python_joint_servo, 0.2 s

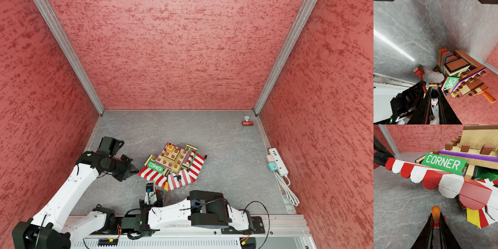R joints 92 125 85 -46 66 86, 139 111 79, 91 7 -40, 7 -100 -2, 10. L joints -11 62 53 -62 25 -74, 202 192 151, 20 -47 -86, 81 -41 42, 11. Camera -122 -36 893, 63 -1 -77, -1 -100 1
right.servo_j([1.601, 2.174, 1.492, -0.795, 1.159, 1.493])
right.gripper.move(0.010)
left.servo_j([-0.197, 1.088, 0.918, -1.081, 0.441, -1.294])
left.gripper.move(0.011)

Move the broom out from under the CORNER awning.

right.servo_j([1.656, 2.213, 1.566, -0.962, 1.160, 1.635])
right.gripper.move(0.000)
left.gripper.move(0.000)
